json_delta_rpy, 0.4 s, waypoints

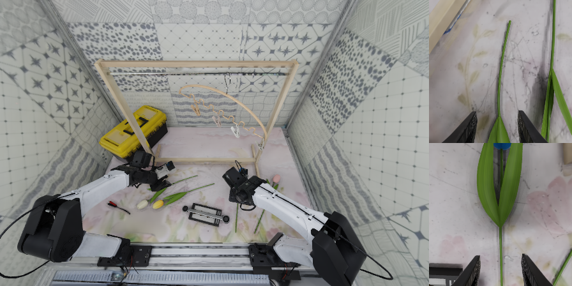R 218 -179 70, 27 -5 -96, -19 -98 -1, 47. L 303 178 61, 26 -46 -85, -87 -49 0, 48. Camera -40 -58 794, 63 0 -78, 0 -100 0

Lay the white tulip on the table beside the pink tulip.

{"right": {"position": {"x": -1.3, "y": 0.5, "z": -59.1}, "rotation": {"roll": -0.3, "pitch": 0.2, "yaw": 0.5}, "grip": 0.52}, "left": {"position": {"x": 1.7, "y": -1.3, "z": -59.6}, "rotation": {"roll": -0.2, "pitch": 0.4, "yaw": -0.5}}}
